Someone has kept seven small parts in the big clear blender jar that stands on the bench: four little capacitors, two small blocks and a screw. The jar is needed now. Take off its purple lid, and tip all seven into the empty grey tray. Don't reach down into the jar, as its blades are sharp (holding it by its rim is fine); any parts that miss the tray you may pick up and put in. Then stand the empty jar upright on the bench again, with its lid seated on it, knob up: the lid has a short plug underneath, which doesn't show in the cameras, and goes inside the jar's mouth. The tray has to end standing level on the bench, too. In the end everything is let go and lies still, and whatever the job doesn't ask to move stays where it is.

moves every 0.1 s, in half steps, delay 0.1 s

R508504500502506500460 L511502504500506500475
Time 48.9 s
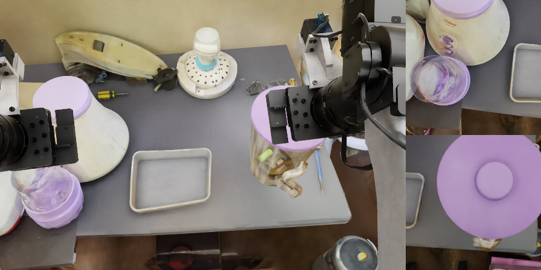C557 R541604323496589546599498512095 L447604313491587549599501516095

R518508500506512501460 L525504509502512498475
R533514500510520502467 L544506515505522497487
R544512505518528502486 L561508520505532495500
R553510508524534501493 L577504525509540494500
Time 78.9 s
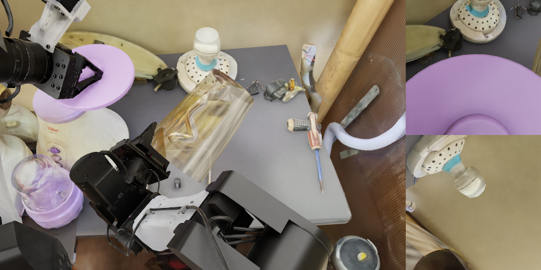C557 R482641346528513595433432529015 L458607352543569558581498442047

R508492510501500516490
R515486515501500527490
R521478518501502537490
R532464523503504547490
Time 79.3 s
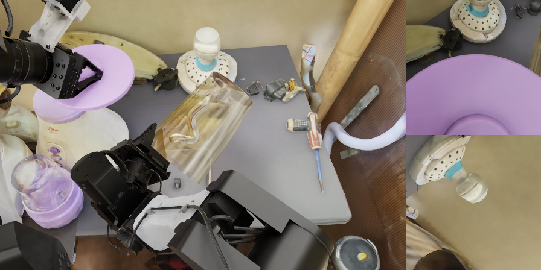C557 R482643347526517595438427530015 L458607352543569558581498442047

R538456524503506556490
R540452524503506560490
R540454522500508561490
R543454521498510561490
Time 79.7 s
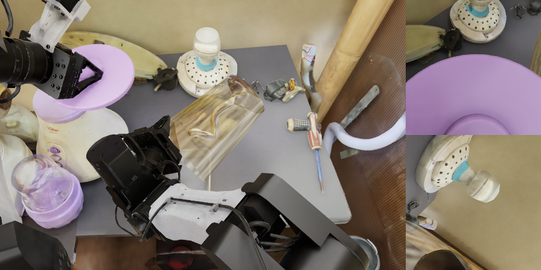C557 R489640350524525594459415533015 L458607352543569558581498442047

R543454521498512561490
R555460519497516558490
R568468517493520558490
R579464512493524556490
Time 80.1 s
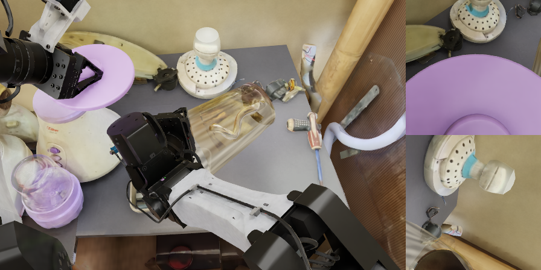C557 R498638353524536590485410540015 L458607352543569558581498442047

R582454508495524554490
R554452505502518541490
R552442504506518542490
R556434505508520544490
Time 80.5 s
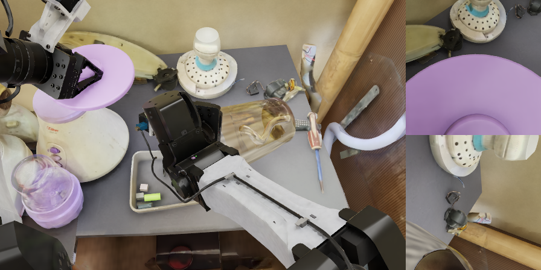C557 R510636354527546584507412546015 L458607352543569558581498442047

R544436507509516538490
R554426505512522541490
R556424503514522543490
R564424498515526550490
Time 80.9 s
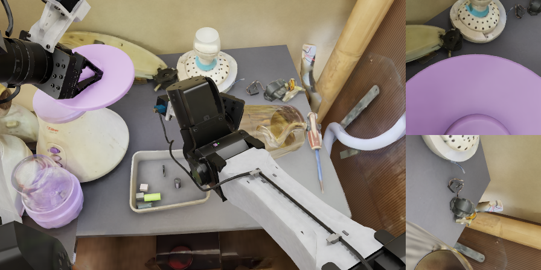C557 R519632353527552581526415546015 L458607352543569558581498442047

R570420497516530554490
R566422495516530554490
R558426495518528554490
R554432494518528553490
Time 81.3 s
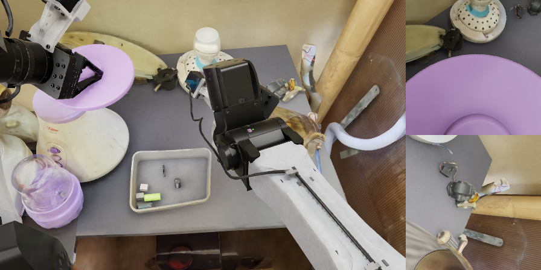C557 R531626352528557577551423538015 L458607352543569558581498442047

R552436494518530553490
R548438493520530553490
R546438493522532553490
R544440494524532554490
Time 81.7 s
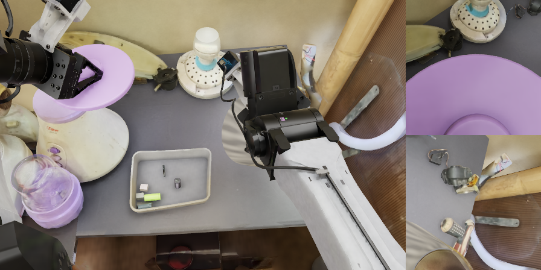C557 R541624350529562573571435527015 L458607352543569558581498442047

R542442496524534554490
R537446497524534552490
R535450497526534552490
R533456498527536550490
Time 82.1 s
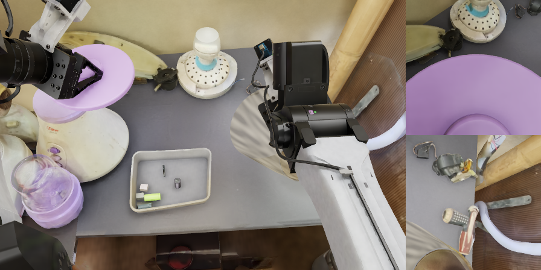C557 R548623348529566569587451511015 L458607352543569558581498442047

R533460498527538550490
R529466500527538550490
R526472501527538550490
R526482503527540548490
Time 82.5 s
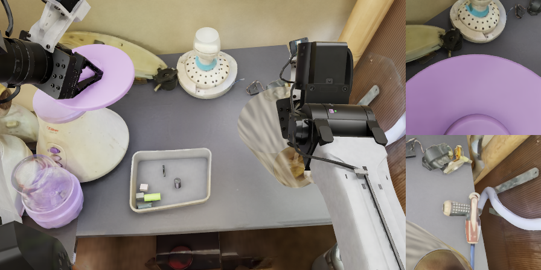C557 R555625345529570565595469491015 L458607352543569558581498442047

R524492503525540548490
R522508502523540547490
R520520502519540547490
R511512506519530538490
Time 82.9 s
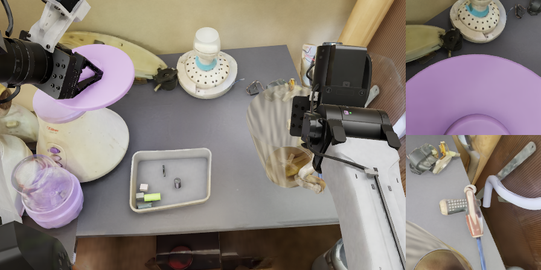C557 R560629343530573561595486471015 L458607352543569558581498442047

R508504512520526532490
R505504515520524531490
R507506516519522528490
R505504517518518524490
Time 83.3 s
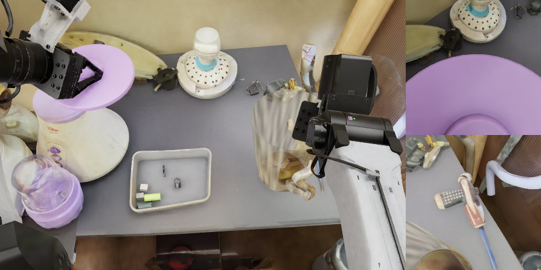C557 R562633341529576559592496460015 L458607352543569558581498442047

R502500521519514518490
R500498522519510516490
R499500524520508514490
R499498524520508514490
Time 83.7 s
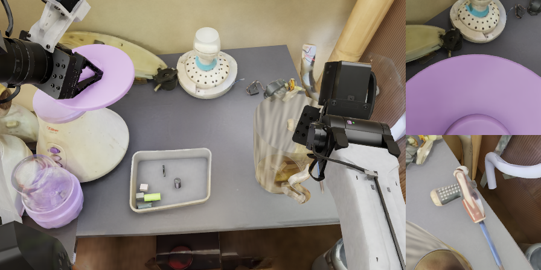C557 R562636340529577557590499456015 L458607352543569558581498442047

R499494524520508512490
R499486524518506512490
R499484524518504510490
R500484522517504509490
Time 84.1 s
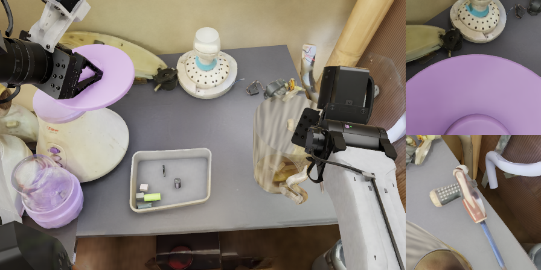C557 R562638341529576558589500455015 L458607352543569558581498442047

R500484522517504509490
R500484522517504509490
R498484520515504509490
R497488516511502506490
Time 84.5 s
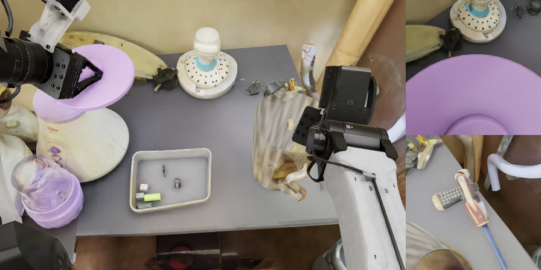C557 R562637342528575561588505454015 L458607352543569558581498442047

R498492510507500504490
R499496504
hold
hold
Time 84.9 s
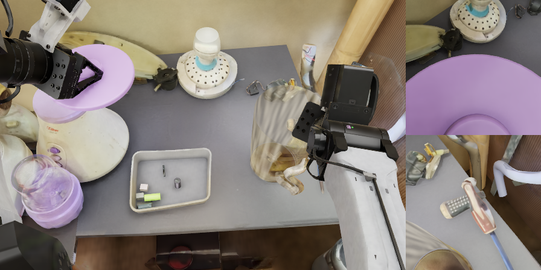C557 R562636344527573563588508454015 L458607352543569558581498442047

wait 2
R500506498497500495490
R500512498493500493490
R502516498493500493490
R504518499495500493490
R501522496495500493490
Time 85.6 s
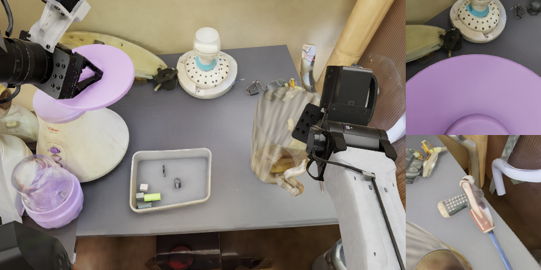C557 R562638343527574562588507453015 L458607352543569558581498442047

R501520496493498495490
R501516496493498495490
R500520492491498494490
R498524489489498494528 L521502496500506500490
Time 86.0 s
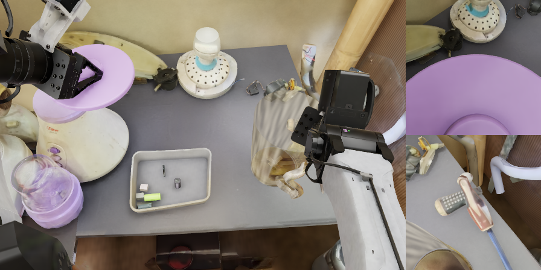C557 R563639343528574562588506453015 L458607352543569558581498442047

R498528487487498495528 L542502494502512500490
R499528485485498495523 L567504491502518500490
R498534479480498496500 L588496489504526501490
R496536477480498496500 L582484488507524504490
